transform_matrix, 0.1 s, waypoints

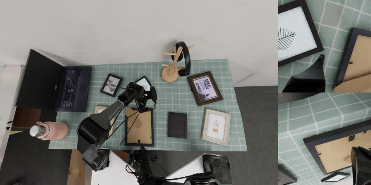R 51 66 67, 48 17 -86, 9 97 24, 0. L 311 60 87, -9 -12 -99, -98 -19 12, 85. Camera 153 8 893, 27 10 -96, 4 -100 -9
right matrix: -0.873 0.087 0.481 0.051 0.191 0.967 0.171 0.066 -0.450 0.240 -0.860 0.067; gripper: 0.000
left matrix: 0.199 -0.976 -0.093 0.311 -0.974 -0.187 -0.124 0.060 0.104 0.115 -0.988 0.087; gripper: 0.085

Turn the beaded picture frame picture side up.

right matrix: -0.880 0.087 0.467 0.043 0.190 0.965 0.179 0.063 -0.435 0.246 -0.866 0.061
left matrix: 0.172 -0.972 -0.160 0.303 -0.975 -0.145 -0.168 0.061 0.140 0.185 -0.973 0.077; gripper: 0.084
